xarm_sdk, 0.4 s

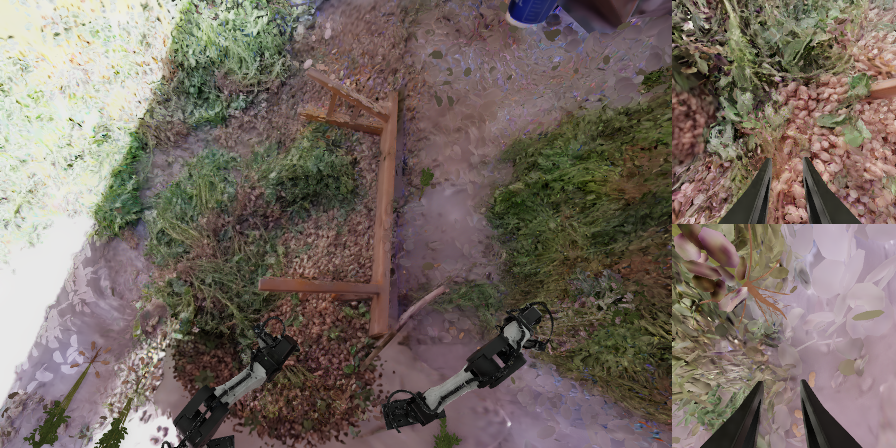R 167 -797 101, -11 -31 -94, -80 59 -10, 38. L 316 103 134, 56 13 -82, 34 -94 9, 32. Camera 70 -101 1520, 44 -8 -89, -18 -98 0
right.set_servo_cartesian([166.7, -797.3, 101.2, -174.2, -18.6, -127.9])
right.set_gripper_position(343)
left.set_servo_cartesian([316.1, 102.8, 134.4, 173.6, -34.8, 23.6])
left.set_gripper_position(285)

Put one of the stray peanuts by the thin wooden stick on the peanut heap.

right.set_servo_cartesian([153.4, -726.3, 34.7, -180.6, -14.6, -130.6])
right.set_gripper_position(340)
left.set_servo_cartesian([266.3, 158.4, 166.9, 176.4, -20.6, 37.1])
left.set_gripper_position(288)
